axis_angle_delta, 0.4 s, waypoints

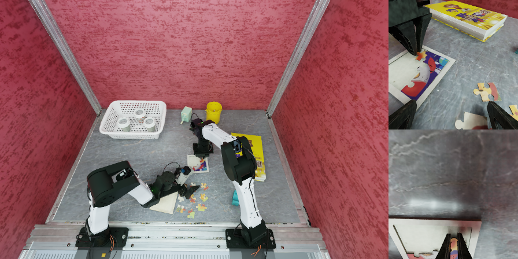R 378 -114 18, -3 1 -100, 9 -100 -2, 7. L 249 -63 19, 49 -77 -41, -83 -55 5, 93. Camera -118 -66 866, 63 0 -78, 1 -100 1

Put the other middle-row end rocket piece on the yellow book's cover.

right position: 0.0 -0.2 1.7; rotation: -0.72 -0.62 -0.31 0.6; gripper: 0.1
left position: -0.4 0.2 -0.9; rotation: 0.66 0.71 -0.24 2.1; gripper: 9.3
